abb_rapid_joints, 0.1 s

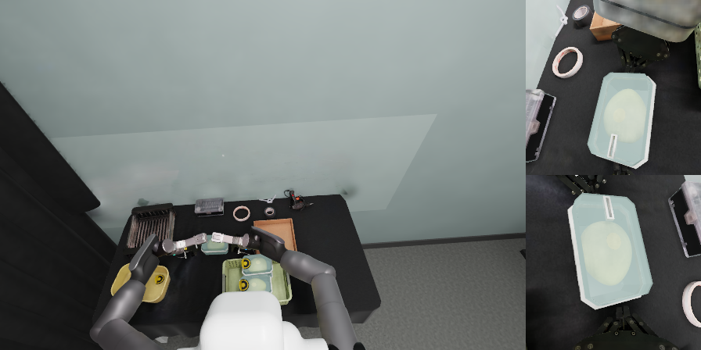R joints 65 1 -91 -50 32 28 18, 564 127 48, 42 48 -77, 91 -23 36, 0. L joints -46 50 59 -69 -10 4 -46, 565 285 49, 43 -47 -77, -90 -24 -36, 0. Camera -86 -53 1283, 67 0 -75, -4 -100 -3
T_ROB_R: MoveAbsJ [65.3,0.8,-90.7,-49.7,32.5,27.6,17.7], vmax, fine, tool0;
T_ROB_R: g_MoveTo 0.0;
T_ROB_L: MoveAbsJ [-45.6,50.2,58.9,-69.0,-9.6,3.7,-45.6], vmax, fine, tool0;
T_ROB_L: g_MoveTo 0.0;

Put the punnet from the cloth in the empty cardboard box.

T_ROB_R: MoveAbsJ [65.6,-0.4,-90.4,-49.2,32.7,28.1,17.7], vmax, fine, tool0;
T_ROB_L: MoveAbsJ [-45.7,50.1,58.9,-70.5,-9.8,4.8,-45.8], vmax, fine, tool0;
